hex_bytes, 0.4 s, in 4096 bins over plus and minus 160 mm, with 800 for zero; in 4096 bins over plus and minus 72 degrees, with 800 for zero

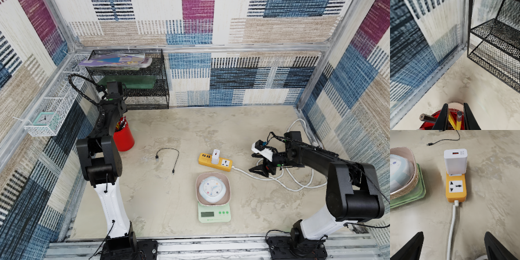R 245 778 458, -76 60 23, 32 4 95, 75. L -403 683 679, -53 67 52, 73 4 68, 18. Camera 875, -1 77 64, 100 1 0

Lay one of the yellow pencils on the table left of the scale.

8008008008008008002B780F7F58047FD80C7FEDBE
